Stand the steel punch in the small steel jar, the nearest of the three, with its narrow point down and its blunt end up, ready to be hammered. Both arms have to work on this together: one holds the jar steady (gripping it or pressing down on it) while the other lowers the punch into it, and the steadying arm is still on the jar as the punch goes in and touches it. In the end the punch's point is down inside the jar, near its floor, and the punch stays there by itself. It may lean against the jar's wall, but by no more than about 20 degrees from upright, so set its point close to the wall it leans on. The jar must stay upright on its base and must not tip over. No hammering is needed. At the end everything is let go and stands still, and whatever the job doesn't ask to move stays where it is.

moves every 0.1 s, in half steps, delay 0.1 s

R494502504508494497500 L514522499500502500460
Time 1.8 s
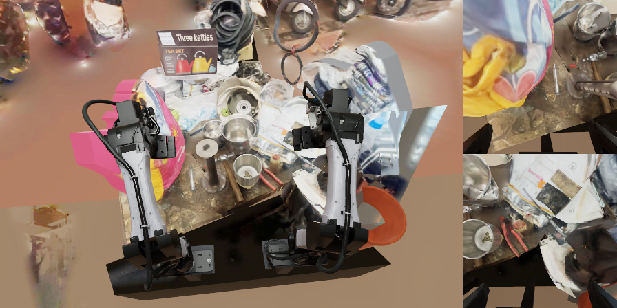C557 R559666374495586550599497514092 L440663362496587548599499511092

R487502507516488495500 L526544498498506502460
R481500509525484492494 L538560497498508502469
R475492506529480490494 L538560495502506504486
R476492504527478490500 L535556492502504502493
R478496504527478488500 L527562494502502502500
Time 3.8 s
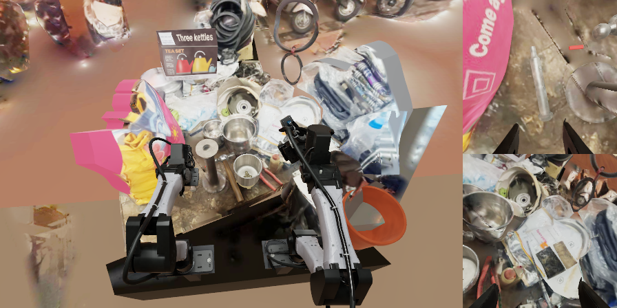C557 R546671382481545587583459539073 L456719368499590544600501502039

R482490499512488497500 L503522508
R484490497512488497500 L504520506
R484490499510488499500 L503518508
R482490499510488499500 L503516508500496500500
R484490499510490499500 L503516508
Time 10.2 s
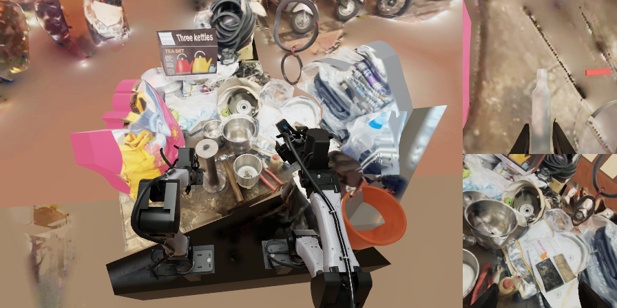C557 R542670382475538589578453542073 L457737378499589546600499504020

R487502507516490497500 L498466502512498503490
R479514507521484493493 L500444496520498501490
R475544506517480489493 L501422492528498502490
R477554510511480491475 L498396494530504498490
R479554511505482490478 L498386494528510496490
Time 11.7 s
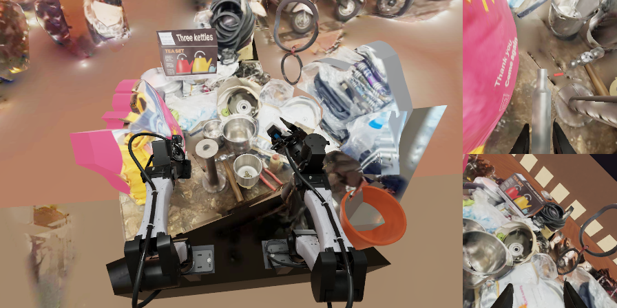C557 R533664390454504589563431536045 L454700372512577562599490493020

R493554510500492494500 L516374555529510488490
R493554510500490496500 L520386560525508488490
R493556508498490496500 L521390564523506486490
R493556508498492496500 L531396566519504481490
R494554506500492494500 L541402571518504477490
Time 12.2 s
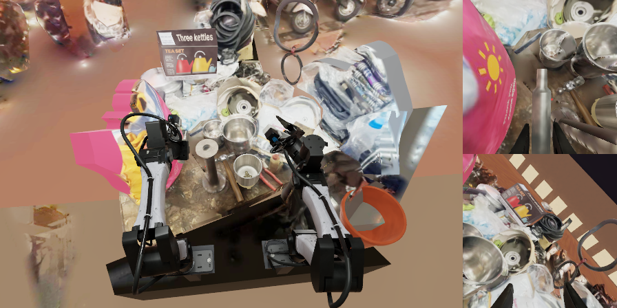C557 R530665392448497585558426533045 L455684383518571568598485489020

R494554506500492494500 L549408572516506473490
R494556506500490494500 L557418568512504469490
R494554504500490494500 L565422567511504465490
R494556504498492494500 L568428563509504465490
R492554501500492494500 L574434557505502460490
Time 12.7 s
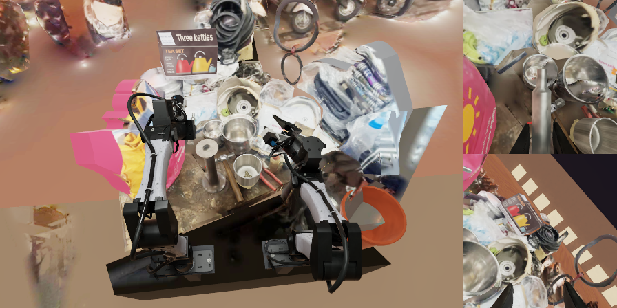C557 R528666393442490581553420528045 L463678398529568568595471489020

R492554501500490494500 L580436554501502456490
R496554502496492496500 L569438539503504462490
R496554500496492496500 L576440532501504460490
R496552498500494496500 L584440526499504456490
R498552498496496496500 L571438519503504462490
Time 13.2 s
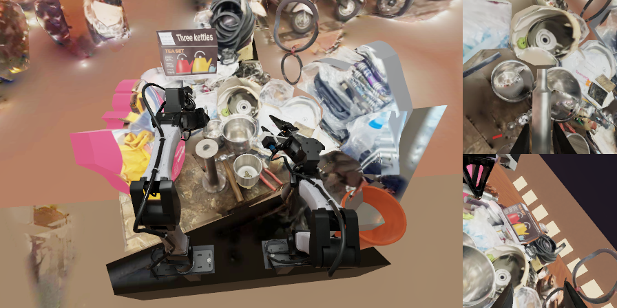C557 R525666393436484575549416524045 L475678408542566563587451493020

R498556500494496496500 L577440512499504460490
R496548498498494496500 L583436510497504458490
R500550500494496498500 L574434509501506464490
R498554498494496498500 L580436502497506464490
R498550496498496496500 L584436500495506460490
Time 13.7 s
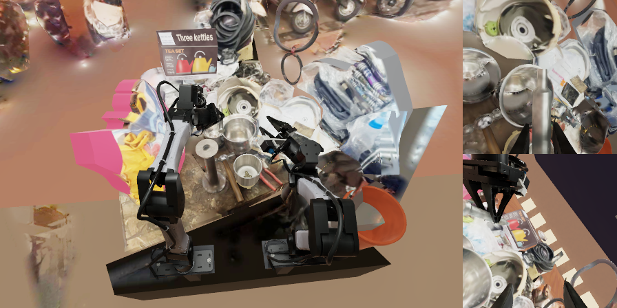C557 R524667393432480570546413520045 L488679410554563556576435500020

R500550498494496498500 L576434499498506466490
R500552498494496498500 L581436494495508464490
R500548498496496498500 L577434494493506463490
R500550498494498498500 L575434493494506466490
R500550498492498497500 L569436491492506465490
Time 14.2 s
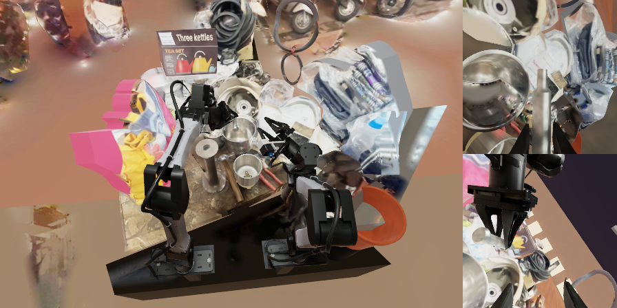C557 R522668392428476565543411515045 L501679410565558549563423508020

R502546496494498498500 L559438492494506470490
R502546498494498498500 L549438493496506472490
R502546498492500497500 L545438493500506474490
R504546498490500499500 L539438493504508476490
R506542498490502499500 L533438492505508480490
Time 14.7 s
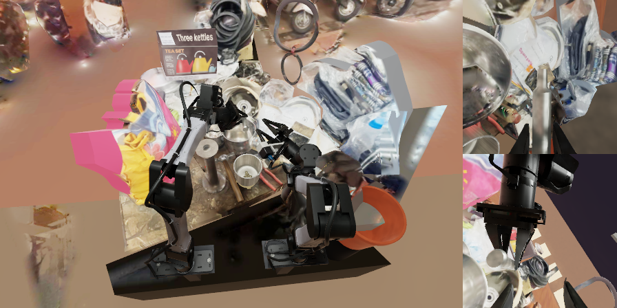C557 R521669391425474561541409512045 L509679410571555543553417517020

R504544498490502499500 L531446492503508480490
R504542498490500499500 L530450494503508480490
R504544500492500499500 L531452492502508478490
R504544500490500499500 L529454488501508480490
R506542500488502501500 L523456488503508484490
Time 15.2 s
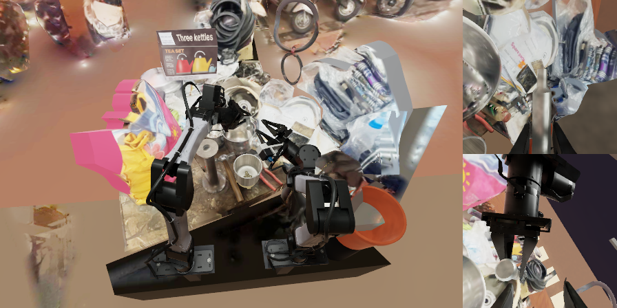C557 R520670391424473559539409510045 L512679410575551541547414521020

R508538501488504501500 L519460487505508486490
R508538501488504501500 L515460489507508488490
R508538501486504501500 L513462489507508490490
R508538501486504501500 L513466489507508492490
R508538501488504501500 L513466489507508492490
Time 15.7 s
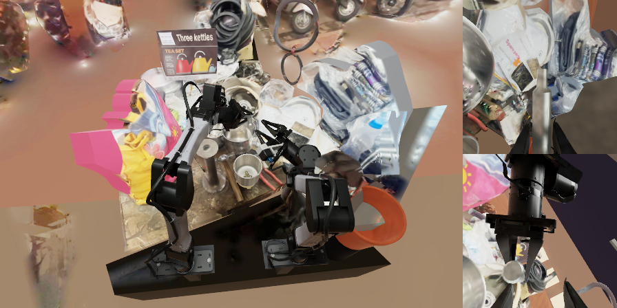C557 R520670391423473558539409510045 L513678410577550540544413522020

R508538501488504501500 L513466489507508492490
R508538501486504501500 L513464489507508492490
R508538501486504501500 L513462489507508492490
R508538501488504501500 L513462489507508492490
R508538501488504501500 L513460489509508493490
R508538501486504501500 L513458489509508491490
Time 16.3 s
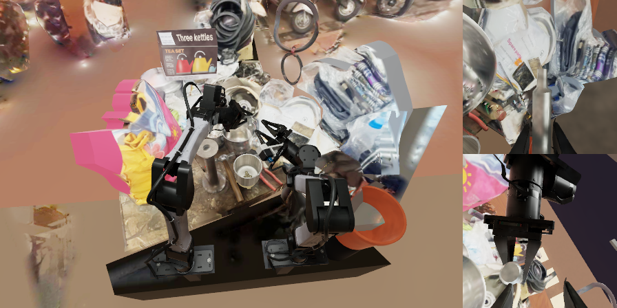C557 R520670391423473558539408509045 L513679410577550540545413523020

R508540501486504501500 L513458489509508491490
R500500500500500500500 L500500500500500500490
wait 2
R504504502 L502484496
R506504502 L503476492506504496490
R504504502 L503474492506504496490
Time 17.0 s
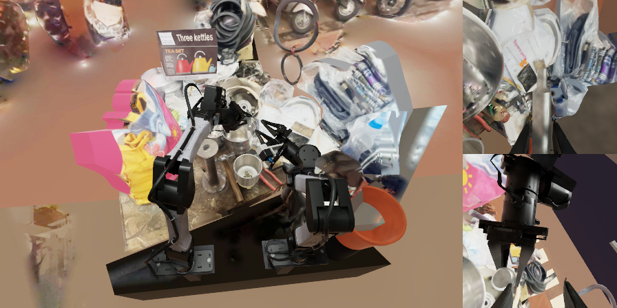C557 R520670390423473557539408509045 L513682411576552539546415525020

R504504502 L505476492506504496490
R505532516490502499500 L505476492506504496490
R506558529482500495500 L503476492506504496490
R504558526482500497500 L503476492506504496490
R502554528484498495500 L505476492506504496490
R500552530484498495500 L503476492506504496490
R492550531484498495500 L503476492506504496490
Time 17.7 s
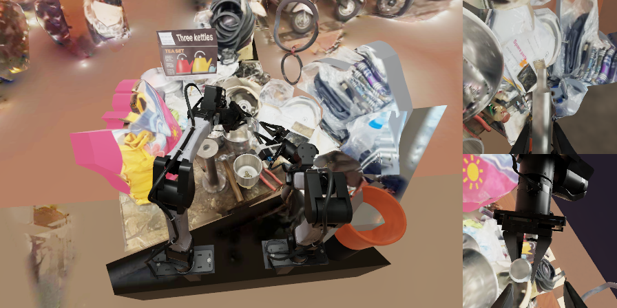C557 R519676394421479557536408516045 L513682411576552539546415525020

R484542525486498495500 L505476492506504496490
R476526524492498497500 L505476492506504496490
R472516524 L503476492506504496490
R480516521494502500500 L503476492506504496490
R486514521494506500500 L503476492506504496490
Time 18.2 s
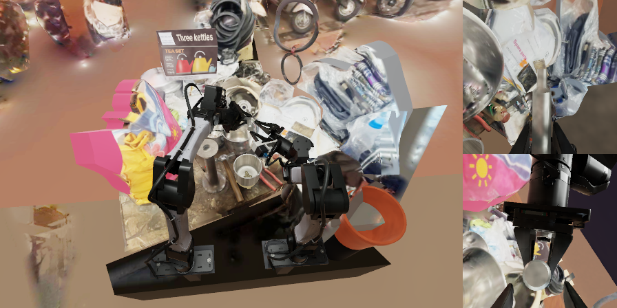C557 R515680398418483555533408521045 L513682411576552539546415525020

R488514523494506500500 L503476492506504496490
R490512523494508502500 L505476492506504496490
R492516524494508502500 L505476492504502496490
R492516522492508501500 L502478494504502496490
R501514516494508502500 L502476494504502496490
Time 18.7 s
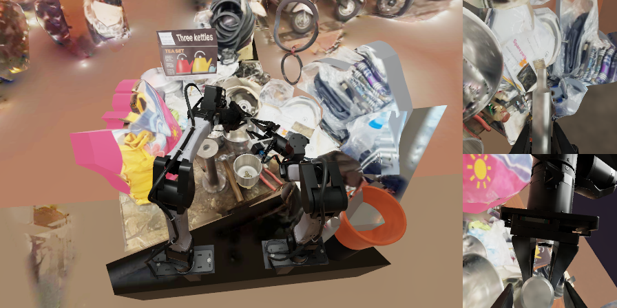C557 R512680400418484555532408521045 L513682411576552539546415525020

R509510509496510502500 L502476494504502496490
R509510509496508502500 L502478494506502496490
R509512509494508502500 L502478494506502496490
R510512507496508502500 L502476494504502496490
R510512507496508502500 L502474494506502496490
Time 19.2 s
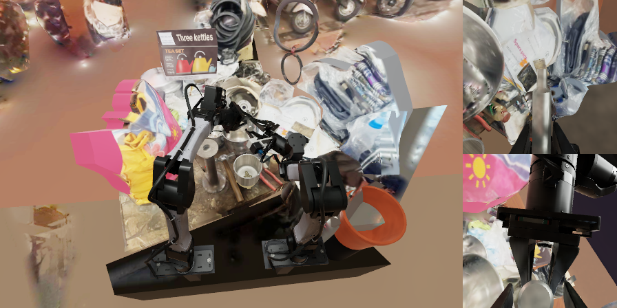C557 R511680400418484555533408521045 L513682411576552539546415525020

R510512507494508502500 L502472494506502496490
R510512507494508502500 L502472494506502496490
R510512507496508502500 L502472494506502496490
R510512507496508502500 L502472494506502496490
R510512507494508502500 L502474494506502496490
R510512507494508502500 L502474494506502496490
R510510507496508502500 L500476496
R510512507496508502500 L500480496
R510512507494508502500 L500480498
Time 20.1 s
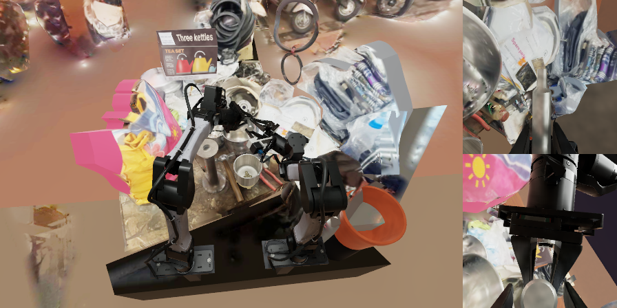C557 R511680400418484555533408521045 L513681410577551539545414525020

R510512507494508502500 L500482498
R510512507496508502500 L500482498
R510512507496508502500 L500482498
R508512507494508502500 L500482498
R508512507494508502500 L500482498
R508512507496508502500 L500484498
R508512505496506500500 L500486498
R508512505494506500500 L500492500
R508512505494506502500
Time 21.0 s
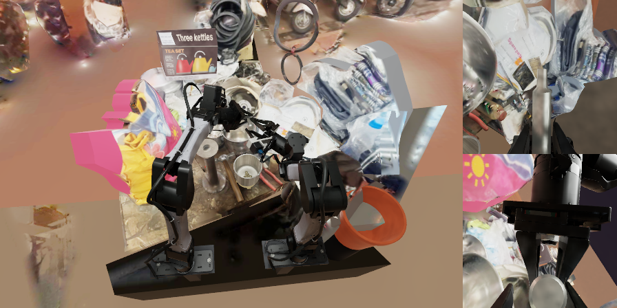C557 R511680401418484556533408521045 L513679410577550539544413523020

R508510505496506502500
R508508505496506502500
R508508505496506502500
R508508505496506502500
R508508505496506502500
R508508505496506502500
R508508505496506502500
R506508502496504502500
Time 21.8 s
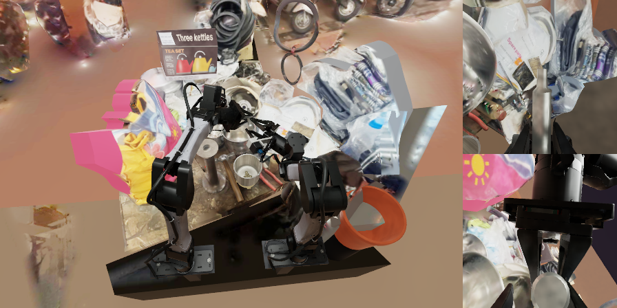C557 R512680401419484556533408521045 L513679410577550539544413523020

R504510500
R502510498
R502510498
R502510498
R502510498
R502510498
R500510498
R500510498
R500508498
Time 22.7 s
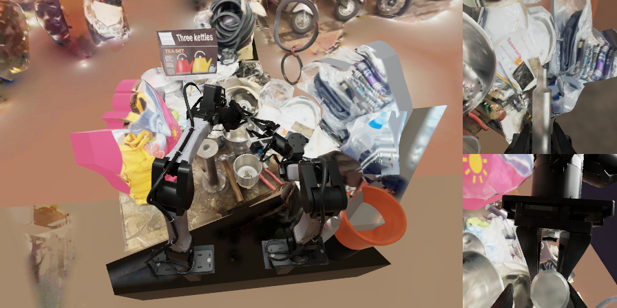C557 R512680401420484557533408521045 L513679410577550540544413523020

R500508498
R500508498
R500508498
R502500494498502498500
R503490490502502496500
R503482486504502494500
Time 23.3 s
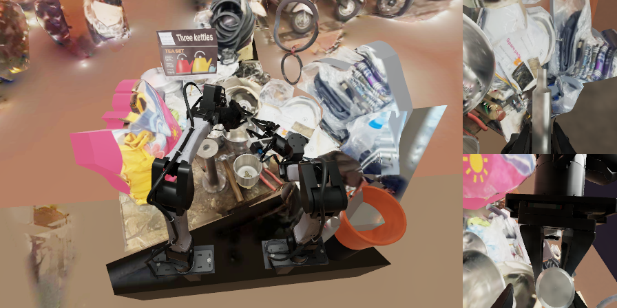C557 R512680401420485558534408522045 L513679410577550540544413522020

R503478484506502494500
R503482488506502494500
R503490492506502496500
R500498498
R500502500
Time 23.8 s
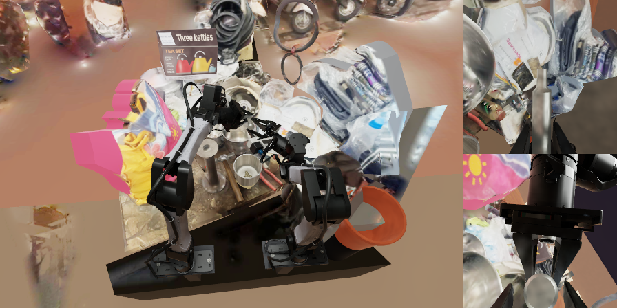C557 R512678399420485558533408521045 L513679410577550540544413522020

hold
hold
hold
hold
R500502500502500498460
R500502500502500498460
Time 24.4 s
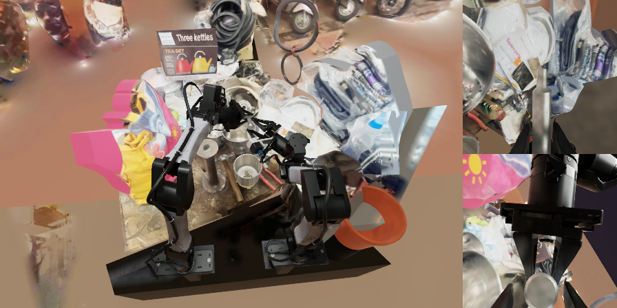C557 R513678399421485559532407519033 L513679410577550540544413522020

R500504500500500498480
R498506500498500498481
R498504500498498498481
R500504500 L500502500500500500534
R498504500 L500502500500500500534
R498502498 L500502500500500500524
R498496498 L498510498
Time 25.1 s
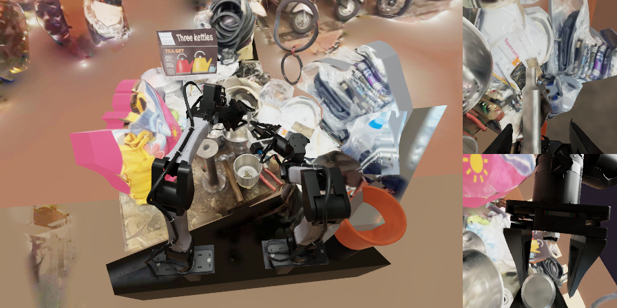C557 R513679399421486559532407521020 L513678410578549540544413522052

R498496498 L498510498
R498494498 L498512498
R514498505494500502490 L501512490501498510500
R527504510484502503490 L503512480507498517500
R551492514473504506490 L506520470516496529500
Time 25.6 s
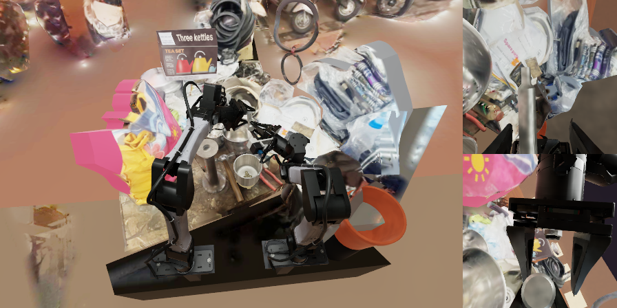C557 R514680400421488560532408524020 L514677410577549540544413521052

R565470511467502512490 L505530460523496538500
R562438504471500516490 L503548456527494546500
R552410502477498518490 L503562460530492550500
R532404496477496518490 L501570458532494552494
R521412493475496518490 L499572454532494552494
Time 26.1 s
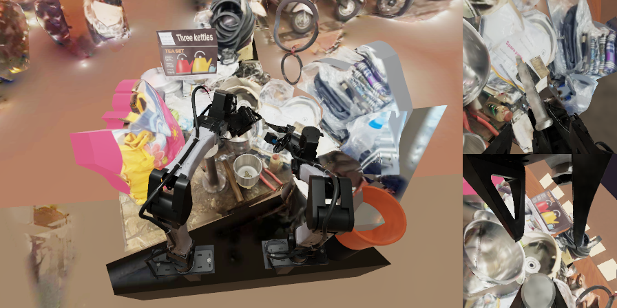C557 R528684403427506569541424550020 L519677401568554549559420506051

R505422490475496516490 L493572451532494552500
R495430490475496516490 L491572451532496552500
R487436487473498514490 L488572451532496550500
R483440487473500514490 L484574451532498550500
R479442486473502512490 L478574450531498548500
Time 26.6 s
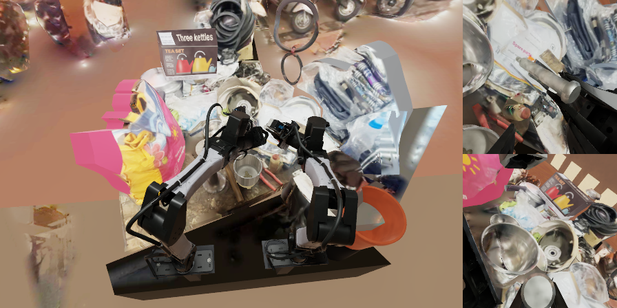C557 R530683401428522566550449570020 L524684390557555561576436487047

R473444484473502512490 L473574452531500548500
R471446482473502512490 L465574451531500546500
R471446480473502512490 L459576451531502546500
R471448480471502512490 L449574450529502546500
R472448478471502512490 L443572452529502546500
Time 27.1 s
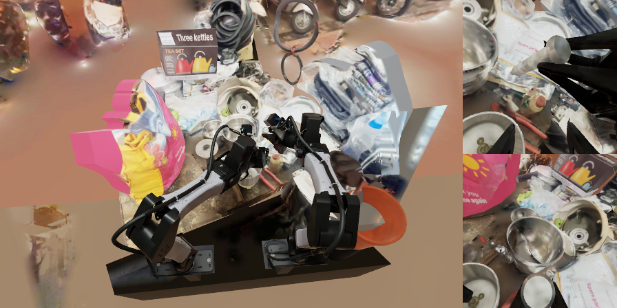C557 R526685397429537560554474580020 L524690380550551570585454472047

R470448478471502512490 L435568453527502546500
R470452478471502512490 L431568455527504546500
R475452490483500511490 L446558468517502537500
R475456492483500511490 L450558474515502537500
R473464490479500511490 L454556477516502533500
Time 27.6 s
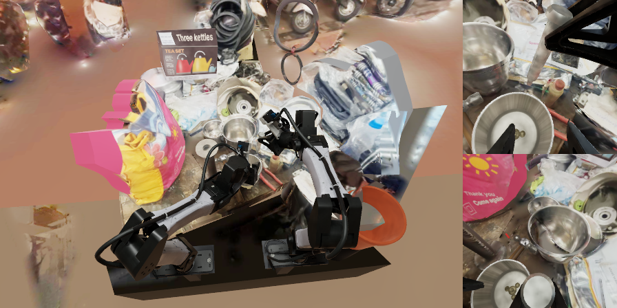C557 R522685390430552550558500581020 L516697371545544578589477461047

R471468490479500513490 L452560474514502533500
R473468492481500513490 L457560479512502533500
R475466492481500513490 L465560483512502533500
R476464496487500511490 L471556486506500529500
R482462503497498510490 L475546490502498524500
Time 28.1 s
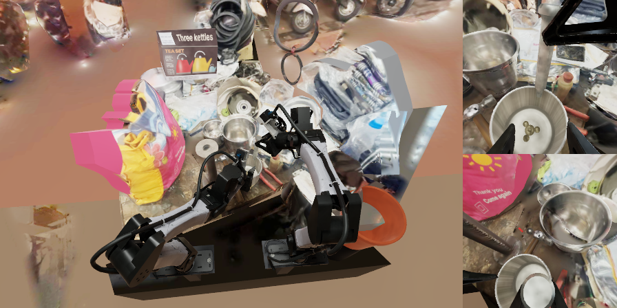C557 R519687387431559541560516578020 L512700369544539581589491456047

R484460505503498510490 L478534494501498518500
R486460505505496510490 L480526497501496514500
R486460505505496510490 L482522499501496510500
R486460505505496508490 L482518501501494510500
R486460505505496508490 L482522499499494510500
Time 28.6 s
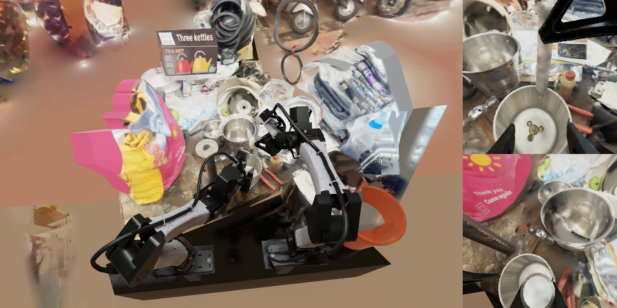C557 R519687386431560540561519577020 L511700369543539581589495455047

R486460505505494508490 L482524499499494510500
R484460505505494510490 L482524499499494510500
R484460505507494511490 L482524499499494510500
R484458505507494511490 L482524499499494510500
R484460505507494511490 L482524499499494512500
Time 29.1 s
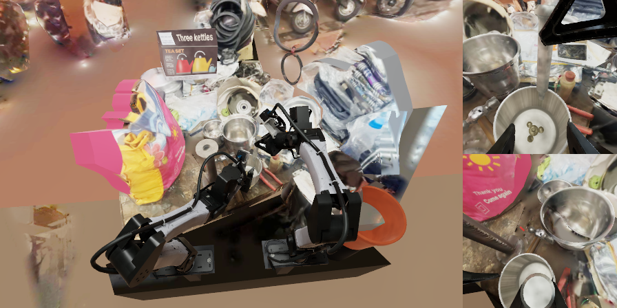C557 R519687386431560540561519577020 L511700369543538582589495455047

R484460505507494511490 L484524497497496510500
R484460505507494511490 L486524497497498508500
R484460505507494511490 L488524495497498508500
R484460505507494511490 L490526493495500508500
R484462503505494508490 L490526493495498508500
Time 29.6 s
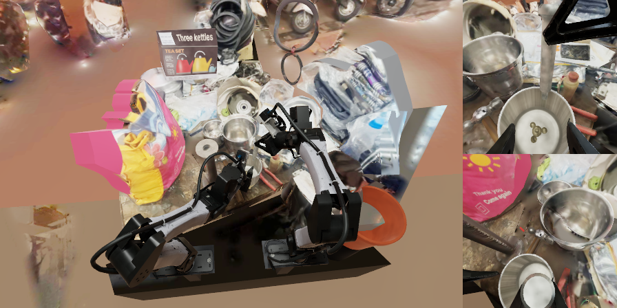C557 R519686387431560540561518577020 L511700369541538583590497457047

R486472501503494508490 L490524493496500506500
R492486499502496506490 L490524493496500506500
R494496498 L492526493496500506500
R496498498 L492524493496500506500
R496498498 L492526493495500508500
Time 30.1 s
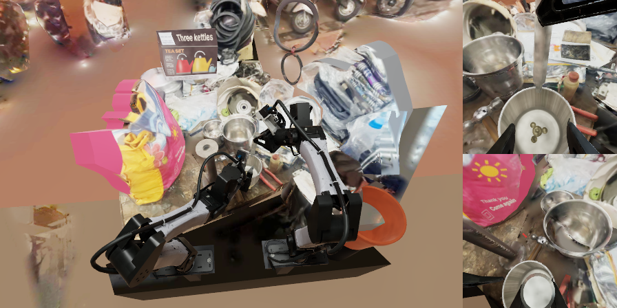C557 R518682387428557541559518579020 L511700369541538583590497457047

R496498498 L492524493496500506500
R496498498 L492524493496500506500
R496498498 L492524493496500506500
R496498498 L492524493496500506500
L492524493496500506500
L492522493496500506500
L494516496
L496510498
L496508498
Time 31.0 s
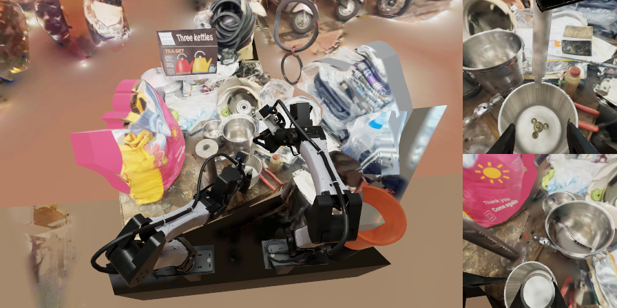C557 R517682387427556540558519579020 L510702369541540582590498457047

L498508498
L498506500
L498506500
L498506500
L498506500
L498506498
L498506500
L498506500
L498504500
L498506500
L498506500
R502504500 L498520500496498504500
R502506498 L498534498494496506500
R502508498 L498534500494496506500
R502512496 L498534500496496504500
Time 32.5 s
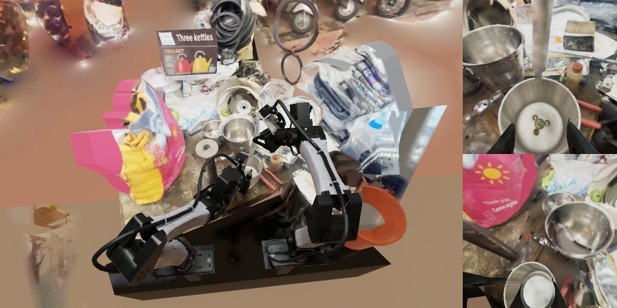C557 R517682387427556540558519579020 L509704368539542582590499457047

R504518494 L500528502
R504518494 L500524500
R505524490496500498490 L500526498
R507528490 L502520500
R507528490 L502522500
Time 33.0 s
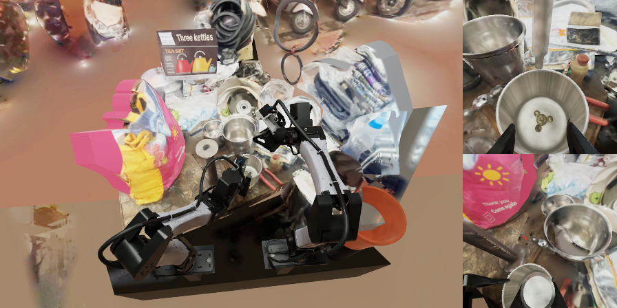C557 R517682388427555541558518579020 L509708369538543582591500458047

R507528490 L502522500
R507528490 L502524498
R509528489498500496490 L500524498494498502500
R509526489 L498528496492498503500
R507522488 L498528496488498505500
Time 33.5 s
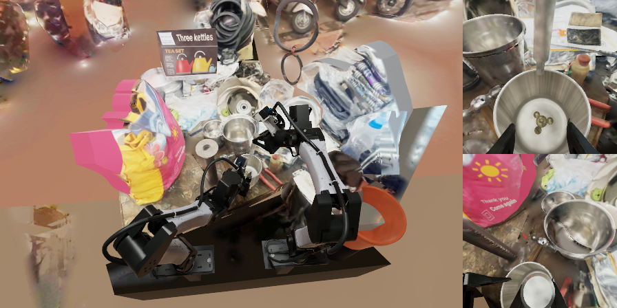C557 R517684388427556541558518579020 L509709369538541583591500458047

R507518490 L500528496485500507500
R507516490 L500524496488500505500
R509514491 L500524496490500503500
R509514491 L502524494490500503500
R509514491 L502524494490500503500
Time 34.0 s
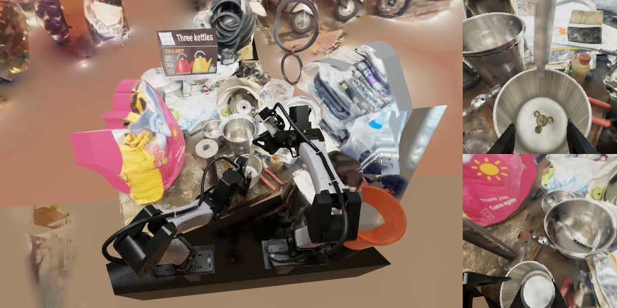C557 R517685387427556540558518579020 L509710369538543582591500458047

R507514490 L500524496490500503500
R507514490 L500524496490500503500
R507510492 L502524494492500503500
R507508492 L502524494492500503500
R505506492 L500526494490500503500
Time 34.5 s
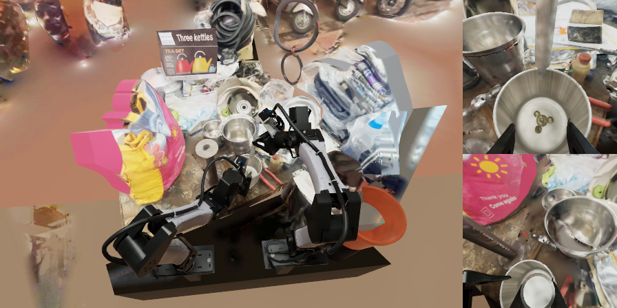C557 R517686387427556540558518579020 L509710369537543582591500458047

R505506492 L498528494490500503500
R506506494 L500526494490500503500
R506506494 L500528494490500503500
R504506494 L500526494490500503500
R504506494 L500528494490500503500
R505506492 L500526494490500503500
R507506492 L500528494490500503500
R506506494 L500528494490500503500
R506534494 L500532494490500503500
R509562493 L500536494490500503500
R511582489 L500536494490500503500
R511580489494500496490 L499536492490500503500
R511556491 L499536492490500503500
R510554495 L499536492490500505500
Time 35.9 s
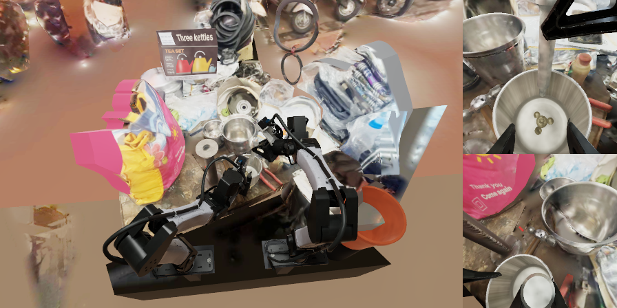C557 R517696386427556540557517580020 L509710370538543582591500458047

R510554497 L499536492490500505500
R510548495 L497536492488500505500
R509546493 L497536492488500503500
R508540495 L499534490488500503500
R508538495 L499536490490500505500
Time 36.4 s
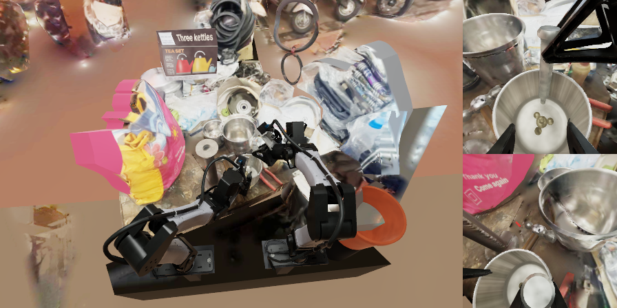C557 R517703386428556540557517580020 L510710370538543582591500458047

R509538493 L499534490490500505500
R508536495 L497536492488500505500
R508532495 L497536492488500503500
R509532493 L499534492490500503500
R509532493 L499536490490500505500
